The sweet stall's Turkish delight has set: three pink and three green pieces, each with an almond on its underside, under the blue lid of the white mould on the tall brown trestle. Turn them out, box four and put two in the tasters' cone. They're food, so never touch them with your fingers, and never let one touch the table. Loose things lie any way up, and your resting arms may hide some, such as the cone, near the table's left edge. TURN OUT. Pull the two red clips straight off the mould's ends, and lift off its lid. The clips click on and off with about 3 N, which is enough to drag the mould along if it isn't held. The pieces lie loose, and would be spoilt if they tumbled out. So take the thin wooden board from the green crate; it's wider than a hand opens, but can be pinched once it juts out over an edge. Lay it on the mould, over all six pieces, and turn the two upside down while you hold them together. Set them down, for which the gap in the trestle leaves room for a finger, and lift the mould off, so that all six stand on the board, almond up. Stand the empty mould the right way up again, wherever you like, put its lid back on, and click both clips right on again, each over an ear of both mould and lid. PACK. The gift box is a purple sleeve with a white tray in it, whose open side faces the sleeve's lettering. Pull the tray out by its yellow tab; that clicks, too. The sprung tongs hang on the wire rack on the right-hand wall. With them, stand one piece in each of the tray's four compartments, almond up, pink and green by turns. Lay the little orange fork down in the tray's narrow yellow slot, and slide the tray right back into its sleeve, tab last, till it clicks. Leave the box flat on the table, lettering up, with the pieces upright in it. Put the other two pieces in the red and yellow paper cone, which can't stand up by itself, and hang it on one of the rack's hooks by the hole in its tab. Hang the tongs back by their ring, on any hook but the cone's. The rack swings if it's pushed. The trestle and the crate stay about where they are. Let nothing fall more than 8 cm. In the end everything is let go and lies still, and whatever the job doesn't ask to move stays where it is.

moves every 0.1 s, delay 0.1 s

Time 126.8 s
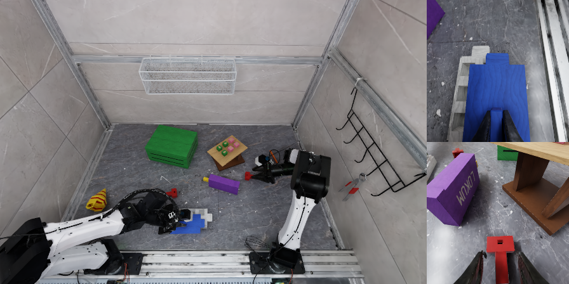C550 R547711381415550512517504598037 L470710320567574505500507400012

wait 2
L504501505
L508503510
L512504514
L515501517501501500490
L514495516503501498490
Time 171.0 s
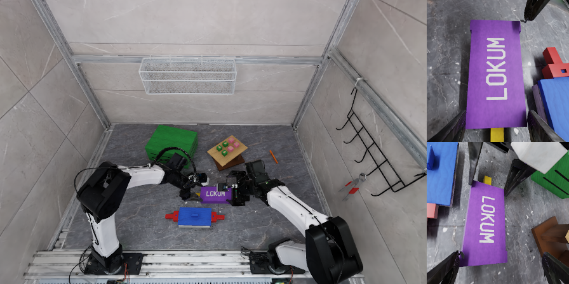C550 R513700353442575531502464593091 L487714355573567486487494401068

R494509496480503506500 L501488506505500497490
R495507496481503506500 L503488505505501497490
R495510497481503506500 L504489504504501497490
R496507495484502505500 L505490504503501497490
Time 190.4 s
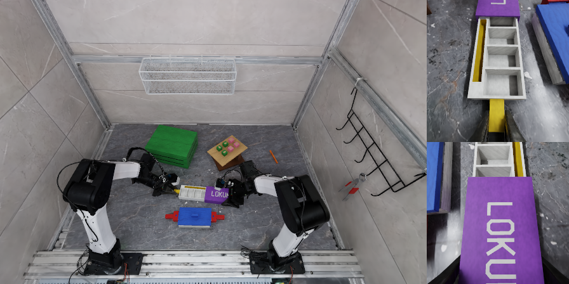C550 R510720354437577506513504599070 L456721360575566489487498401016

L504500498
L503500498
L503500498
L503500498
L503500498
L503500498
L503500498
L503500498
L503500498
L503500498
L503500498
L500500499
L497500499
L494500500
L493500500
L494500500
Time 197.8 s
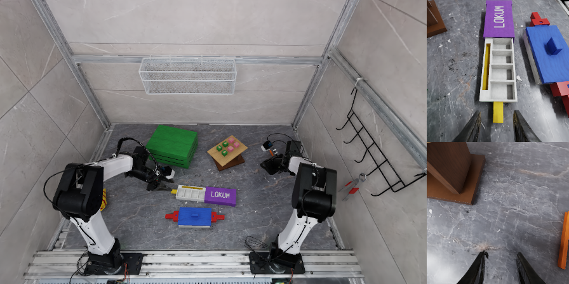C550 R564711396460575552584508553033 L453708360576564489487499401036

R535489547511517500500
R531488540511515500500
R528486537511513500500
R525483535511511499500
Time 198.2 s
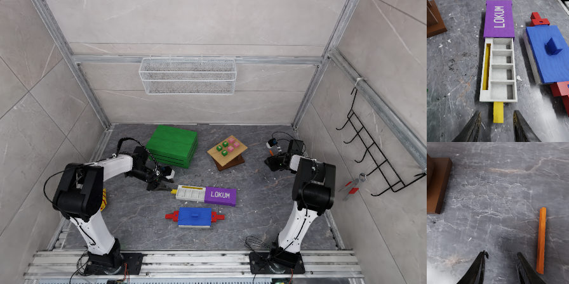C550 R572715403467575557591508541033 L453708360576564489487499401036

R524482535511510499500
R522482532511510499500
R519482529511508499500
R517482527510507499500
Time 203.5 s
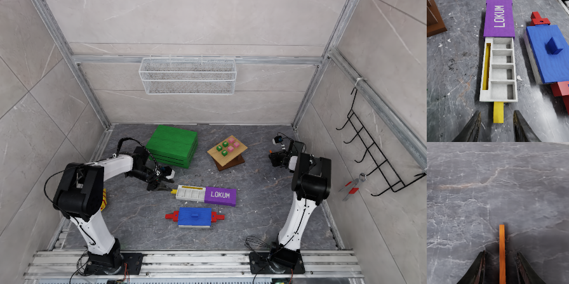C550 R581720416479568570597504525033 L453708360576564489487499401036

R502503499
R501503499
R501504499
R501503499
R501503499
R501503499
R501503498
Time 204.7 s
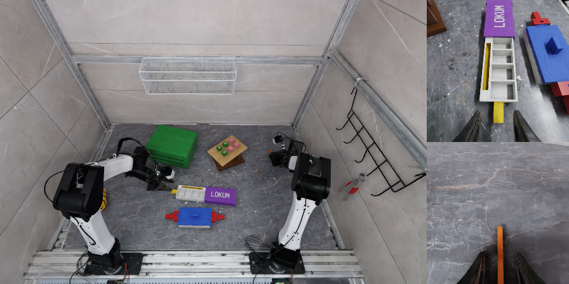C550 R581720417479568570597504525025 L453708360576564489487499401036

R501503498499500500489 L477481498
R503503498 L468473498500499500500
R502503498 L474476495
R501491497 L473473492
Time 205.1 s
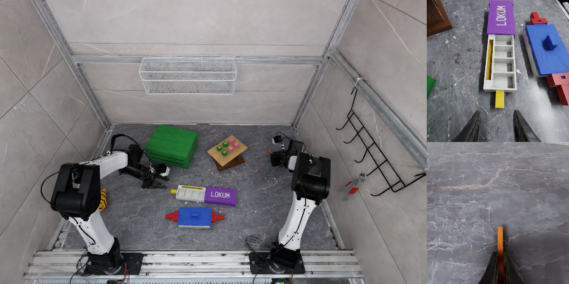C550 R581720417478568570597505525005 L446705362576565490489498401036

R500480497 L471469489
R495471489499498500500 L478474490
R490463481500496500500 L485481491
R482460472502493500500 L496490488499503501500
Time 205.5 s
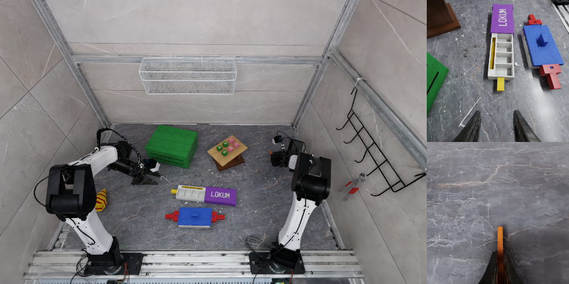C550 R581720414479571567597505524005 L438698363576564491490499401036

R477457468505491500500 L500492489
R474457469508489500500 L500492493
R472457471510488501500 L500493494
R469459472511487501500 L500493496
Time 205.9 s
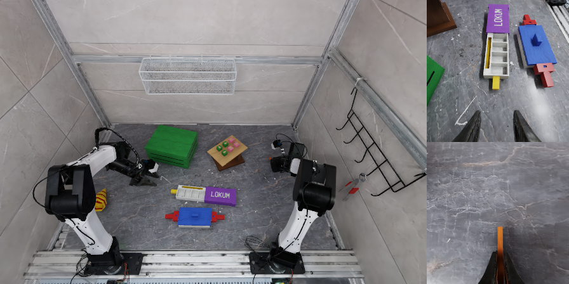C550 R577716402478576562596506528005 L438697361576565489488497401036

R466460472511486502500 L500495497
R471463482511487503500 L500497499
R471463482511487503500
R470464479510487503500
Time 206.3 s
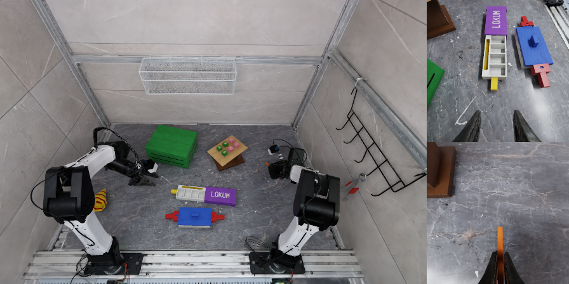C550 R570712391474576560594505535005 L437696360575565489487498401036

R465465470510486503500
R469466479510487504500
R469468479510486504500
R467471477509486504500
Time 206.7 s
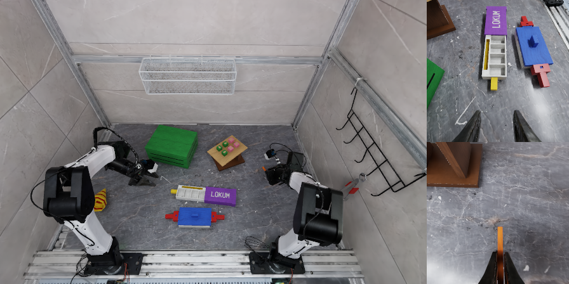C550 R564708382469575558591505542005 L437696360575565489487498401036

R462472470508484504500
R468472479509487504500
R467473481509485505500
R464476479508484505500
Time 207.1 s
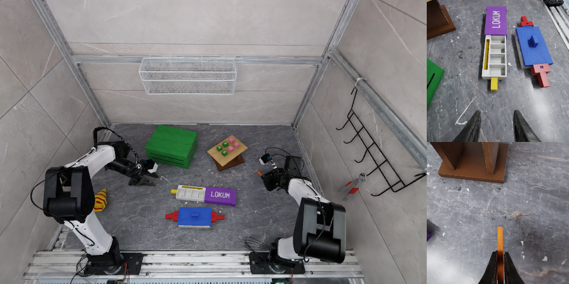C550 R557705373464575555586504550005 L437696360575565489487498401036

R459478474507482505500
R455477473508480505500
R453478474508479506500
R455480476507480506500
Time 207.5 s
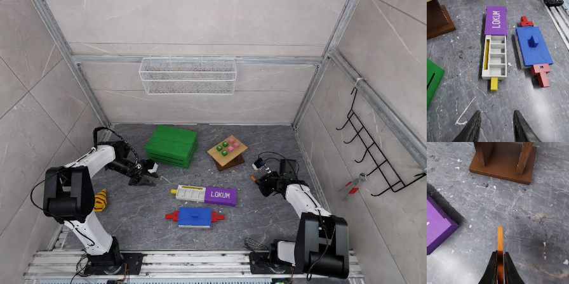C550 R547703365457575550578504562005 L437696360575565489487498401036

R453482478506479506500
R451483480506478506500
R453484483506479507500
R451485486506480507500
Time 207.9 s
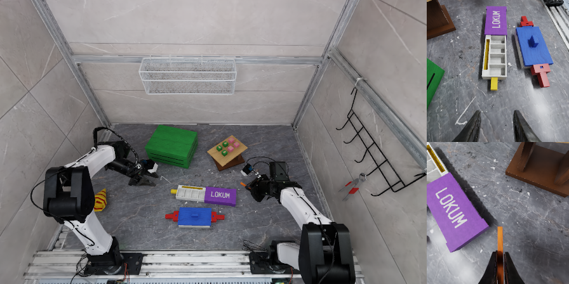C550 R534703358448576540565505576005 L437696360575565489487498401036

R450485490506481508500
R450485493506482508500
R450485501507484508500
R449482508508486509500
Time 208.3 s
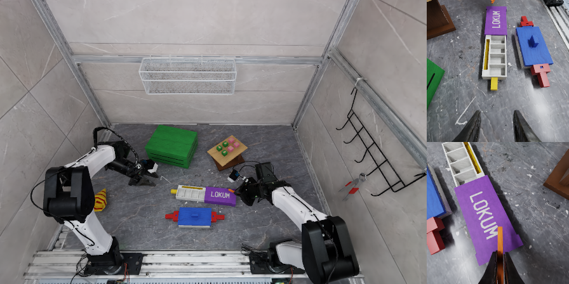C550 R521705352442577527550507587005 L437696360575565489487498401036

R447479514509487509500
R446477520510489510500
R445477523510490510500
R445477524509491510500
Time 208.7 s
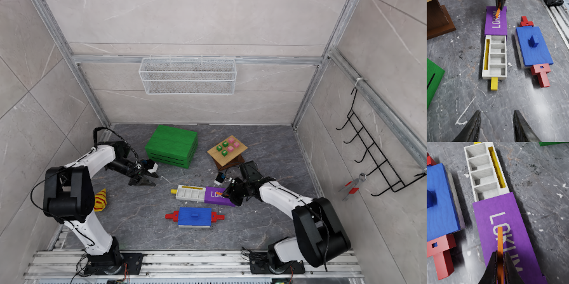C550 R508708352439577517536509593005 L437696360575565489487498401036

R456476522509493510500
R456475521509493510500
R454476521508493510500
R446478521507491510500
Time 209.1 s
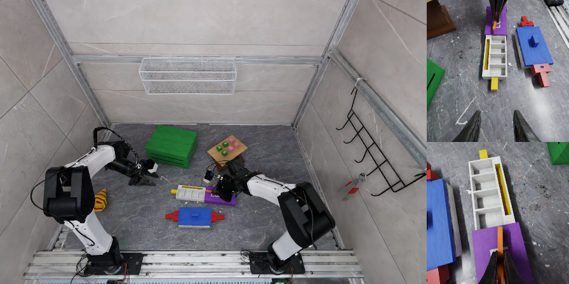C550 R496710356437577513529508595005 L437696360575565489487498401036

R454478518507493510500
R458478516506493510500
R461477515506493510500
R459478515506493510500
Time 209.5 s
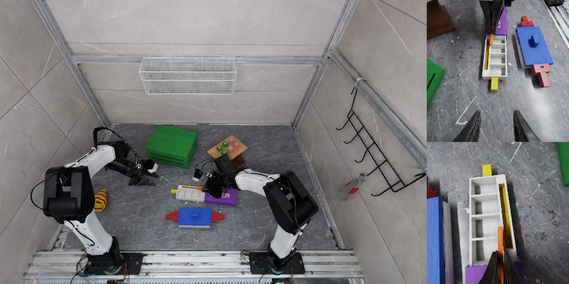C550 R486711359436577508522508597005 L437696360575565489487498401036

R462478512506493509500
R467478509505494509500
R473476508505495510500
R479479507505496509500
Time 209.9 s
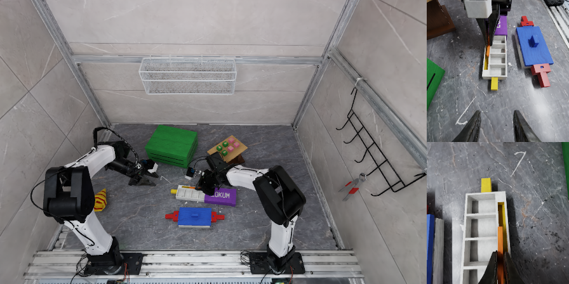C550 R478713362436576506517507598005 L437696360575565489487498401036

R482482505505496509500
R482483505505496509500
R481483506505496510500
R481485505505496510500
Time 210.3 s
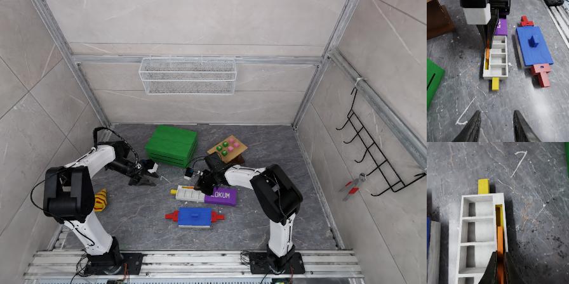C550 R477714362436576505517507598005 L437696360575565489487498401036

R482488505505496509500
R484488503504496508500
R486488502503497507500
R488488501503497507500
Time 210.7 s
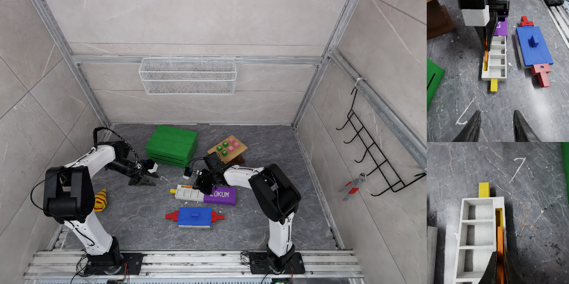C550 R475714363434575506516506599005 L437696360575565489487498401036

R488488501503497507500
R489488501503497507500
R489488500502497506500
R490488500502497506500
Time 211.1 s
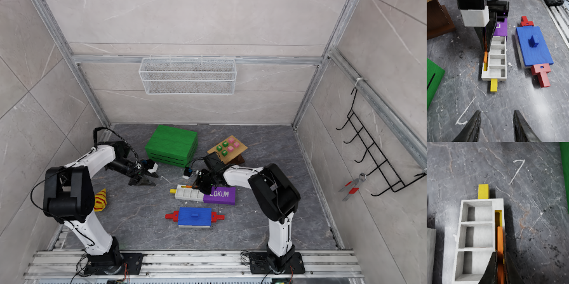C550 R474714364433574507515505599005 L437696360575565489487498401036

R492489500501498505500
R493489500501498505500
R495490500501498504500
R496491501501499503500
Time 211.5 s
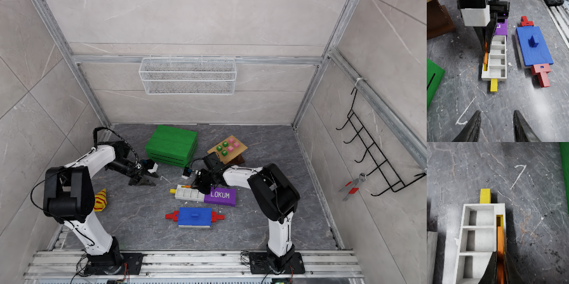C550 R473713363431572506514505599005 L437696360575565489487498401036

R498493501
R499494502
R499495502
R499495502
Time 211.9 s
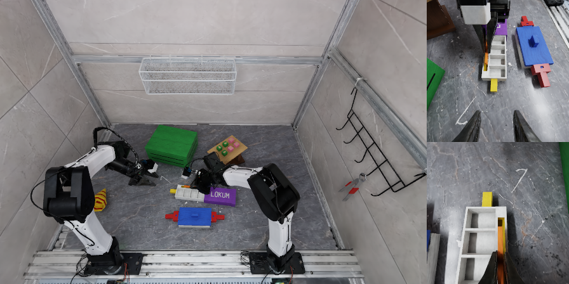C550 R472712363430571505513505599005 L437696360575565489487498401036

R499495502
R499495502
R500496501
R500496501
R500497501
R500498501
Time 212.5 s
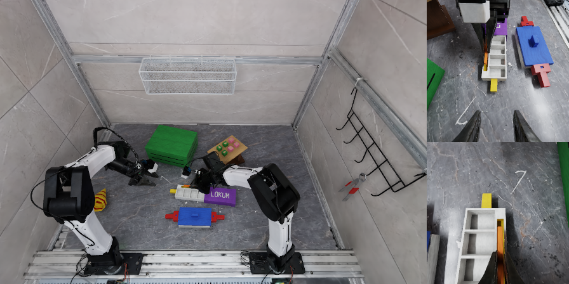C550 R472712363430571505513505599005 L437696360575565489487498401036

R501499500
hold
hold
hold
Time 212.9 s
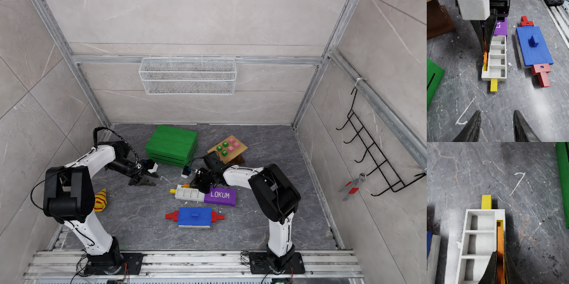C550 R472711364429570506513504599005 L437696360575565489487498401036

R501502500
hold
R498503500
R495504500
R493506500
R492506501
R495510503
R497514504
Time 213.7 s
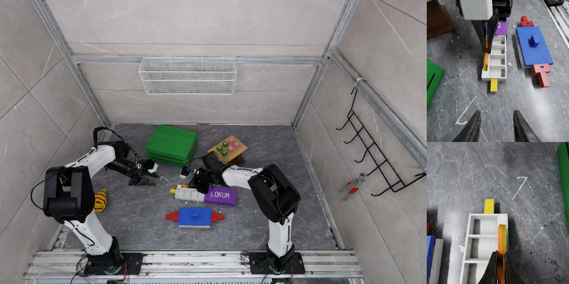C550 R470710363428570506512504599005 L437696360575565489487498401036

R499515504
R500516503499502498500
R501515502499502497500
R501515502499501497500
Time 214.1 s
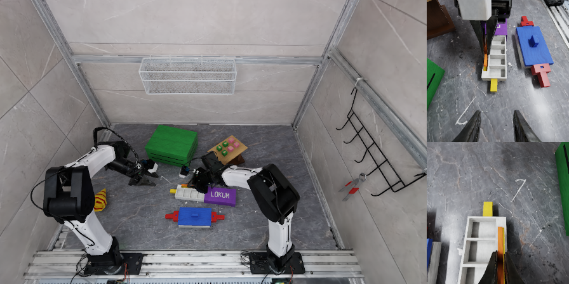C550 R470710364428569506512503599005 L437696360575565489487498401036

R501515501498501497500
R502515501498501497500
R502513501498501497500
R501507501
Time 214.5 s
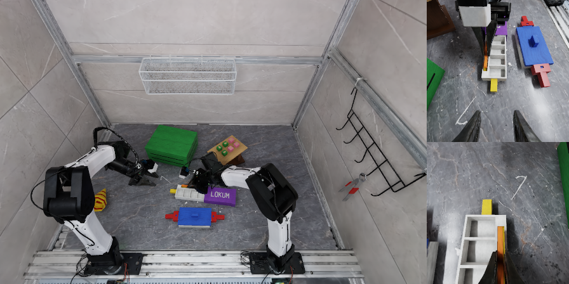C550 R470712364429570506512504599005 L437696360575565489487498401036

R500502501
hold
hold
hold
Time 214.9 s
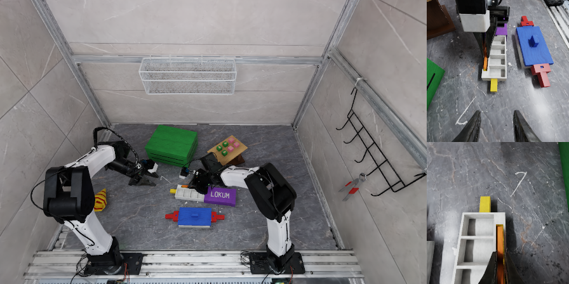C550 R470713364430571506513504599005 L437696360575565489487498401036

hold
hold
R500501499500500500514 L501491499498497501540
R500501499500500500514 L501481499496495503540
R500501499500500500508 L493477497493489507533
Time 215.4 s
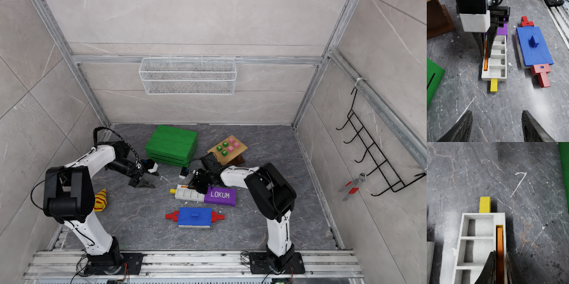C550 R470713364430571506513504599014 L438695360575565489488497401065

L485474495491484510513
R501489500 L475481490488481512507
R501477500 L470488489487479513500
R507469500501503500500 L466496489485478514500
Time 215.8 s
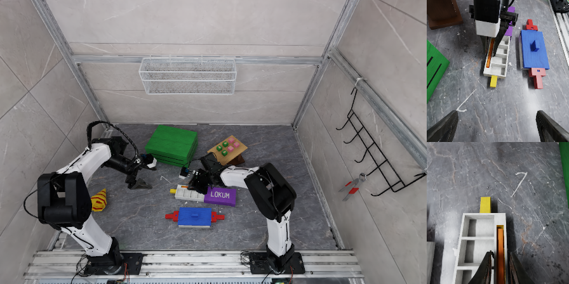C550 R470713364430571506513505599018 L434689359571570493501489401088

R514463501503507501500 L466498488485478514500
R526464499505513502537 L466499486485479514500
R538472496506519501537 L465499486486479514500
R547484494505523500520 L465499485486479515500
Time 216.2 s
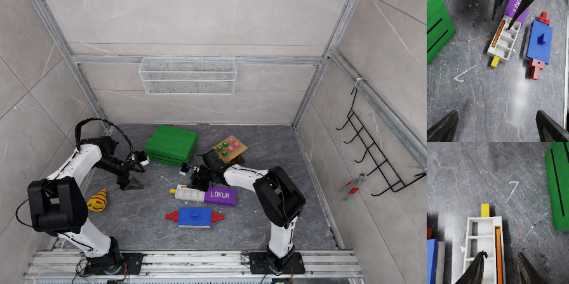C550 R473704363430570512519502598045 L425689358563578497524477406088

R549487500507526501500 L465498485486479515500
R549485505509528502500 L465498486486479515500
R548483506511529502500 L465497487487479515500
R548482506511529503500 L465496487487479515500
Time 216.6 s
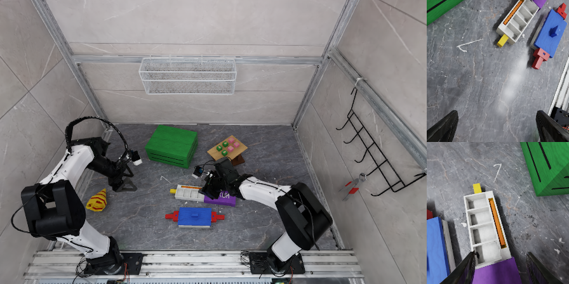C550 R488702359436571530541497591055 L415690355553585497545468417088

R549482507511530503500 L465495486487479515500
R535486508509522502500 L474495488491485512500
R536487507509522502500 L474495488491484512500
R540488506509524502500 L472496487490483513500
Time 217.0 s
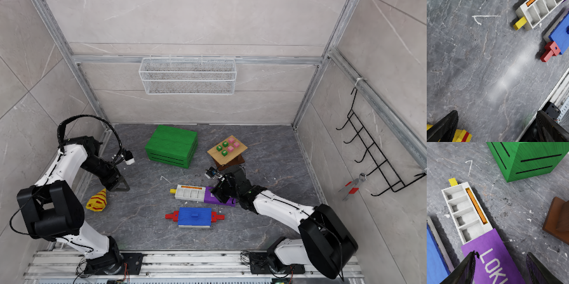C550 R500698359445567550561491579055 L407690353544590495563466430088

R534491503507519502500 L477495490493486511500
R538488503508521502500 L474495489492485512500
R542488503508523501500 L472496488490484512500
R536494501506519501500 L476495489492487510500
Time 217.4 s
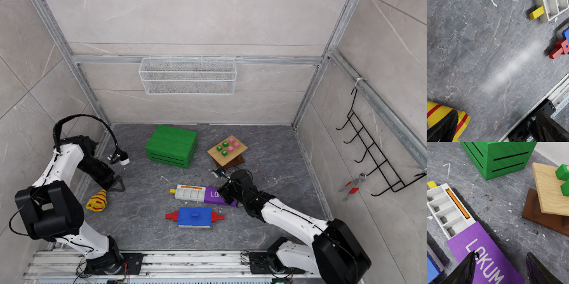C550 R509695359455562564574487566055 L401690351536593493575467442088

R540493500506521501500 L474497489491485511500
R545495499506524500500 L472499487488484512500
R538498498504520499500 L477500489490487510500
R542497498505522500500 L474500488489485511500
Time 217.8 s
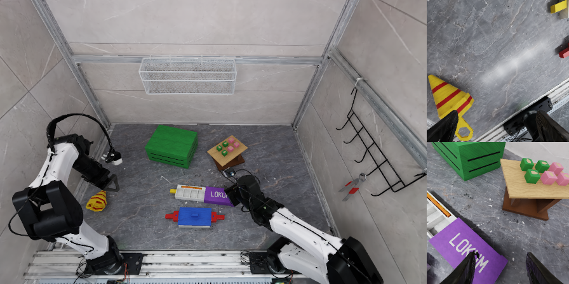C550 R519692358466557575585484550055 L394689349529595491585470456088

R546497497505524500500 L472500487488483512500
R539500497504520499500 L476499488490486510500
R543497496505522499500 L473499488489485511500
R547498496505524499500 L472499486487484512500
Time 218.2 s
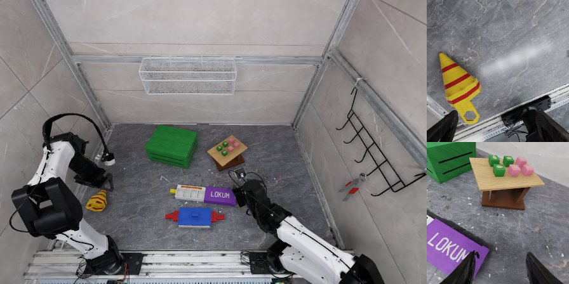C550 R529690357480553582593483534055 L387689348523597487592474470088

R555498493506527499500 L467498485485481513500
R559497493507529499500 L464499483485479514500
R559498493506530498500 L466503482484479515500
R559500492505530498500 L469507482484479515500
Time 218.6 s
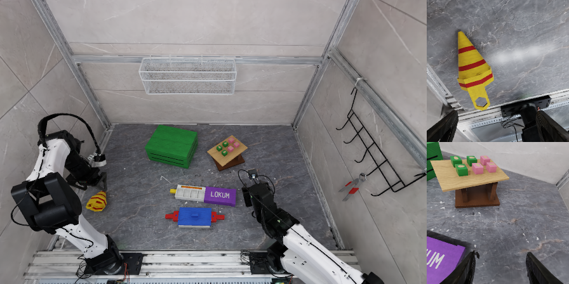C550 R542687355499547588598482511055 L379689346516597479598481490088

R554499492505528498500 L478520486486483513500
R550499491505526498500 L485532489488485512500
R543500491504523498500 L490538491490488511500
R546498490505524499500 L492529493493492509500
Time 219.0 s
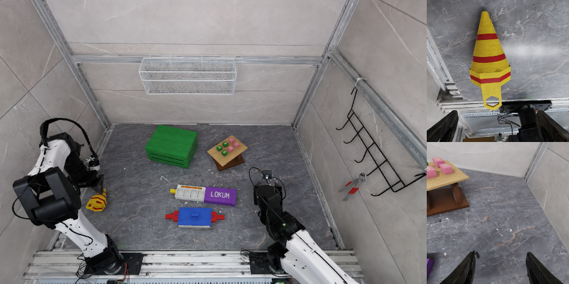C550 R556685354521542588597482485055 L374696343512595470599490507088

R550496490506526499500 L492515497497495507500
R554495489508528499500 L493505498499498506500
R554494488508528499500 L495502496498499505500
R553492488509528499500 L496501494497499504500
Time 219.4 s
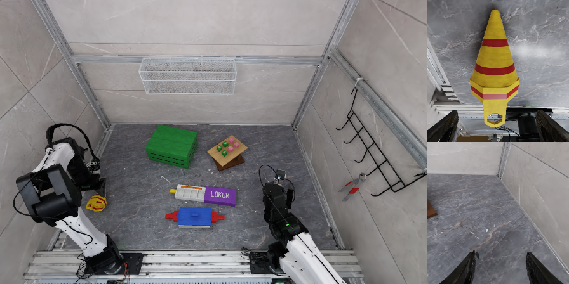C550 R570684351542539582591483461055 L373701343510594468599494513088

R552489489511528499500 L496501493497499503500
R536491493509520499500 L497501494497500503500
R535491493509519499500 L498500495
R538489492510521499500 L499499497
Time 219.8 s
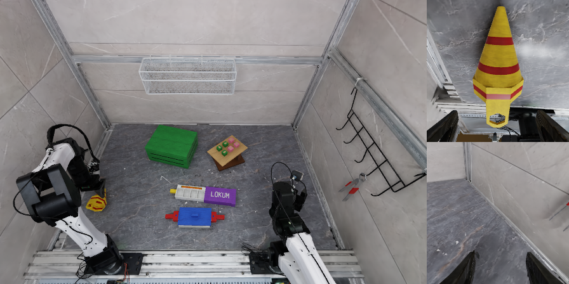C550 R584682348562534571578485439055 L372701342508594466599497514088

R531490492509517499500
R534488491510519499500
R537485491512521499500
R532487492511518499500
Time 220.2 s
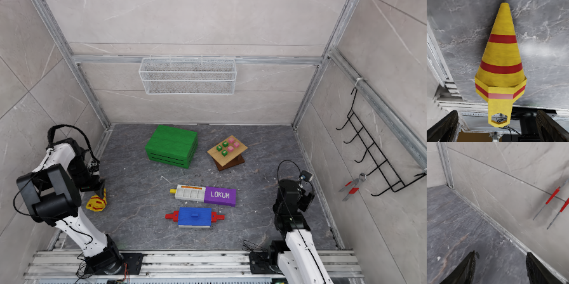C550 R594680347573531561567488426055 L372701342506594465599498514088

R535484492511520499500
R537479492513521498500
R530479494513517498500
R531477494513518497500
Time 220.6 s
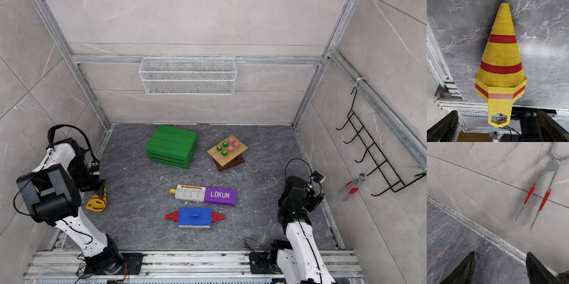C550 R605681344583530546551491414055 L372701342506594465599498514088

R529478494513517497500
R530476493513518497500
R524478493512514497500
R519480494511512497500
